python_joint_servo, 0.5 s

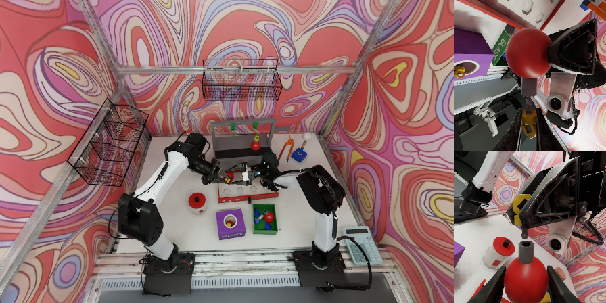R joints 30 115 58 61 -73 -33, 296 56 195, -23 97 1, 78 18 60, 50. L joints -21 92 85 -69 54 -63, 250 65 249, -16 -81 -56, 63 -52 57, 18. Camera -140 69 891, 64 -1 -77, -2 -100 -1
right.servo_j([0.531, 2.013, 1.013, 1.069, -1.276, -0.584])
right.gripper.move(0.050)
left.servo_j([-0.369, 1.602, 1.478, -1.198, 0.945, -1.100])
left.gripper.move(0.018)

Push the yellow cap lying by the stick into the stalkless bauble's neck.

right.gripper.move(0.048)
left.servo_j([-0.345, 1.634, 1.501, -1.244, 0.979, -1.027])
left.gripper.move(0.015)
